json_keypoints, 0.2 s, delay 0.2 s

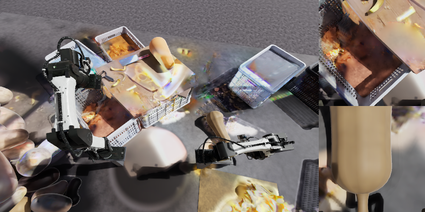R 158 -584 68, 58 43 -69, 37 -90 -25, 94. L 274 356 656, 44 0 -90, 1 -100 0, 94. Camera -193 -1 1268, 50 2 -87, 3 -100 0
{"right": {"points": [88.6, -635.8, 151.0, 137.0, -533.0, 82.1, 179.2, -635.1, 53.8]}, "left": {"points": [221.8, 355.8, 763.5, 275.0, 299.2, 655.7, 273.9, 413.2, 655.6]}}

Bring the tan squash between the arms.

{"right": {"points": [93.7, -620.3, 144.4, 145.0, -510.9, 89.1, 188.6, -609.5, 52.0]}}
